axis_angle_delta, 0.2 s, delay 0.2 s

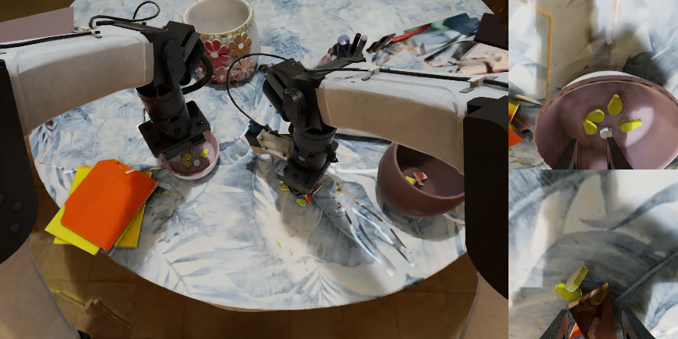R 313 -66 15, -1 -1 -100, 86 -51 0, 45. L 354 152 38, -1 0 -100, 55 -83 0, 25. Camera 54 6 556, 46 3 -89, 3 -100 -1

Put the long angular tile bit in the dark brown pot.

right position: 0.0 -0.1 -0.3; rotation: 0.17 -0.98 -0.06 0.1; gripper: 0.0
left position: 0.4 0.0 0.4; rotation: -0.05 -0.72 0.70 0.6; gripper: 2.5
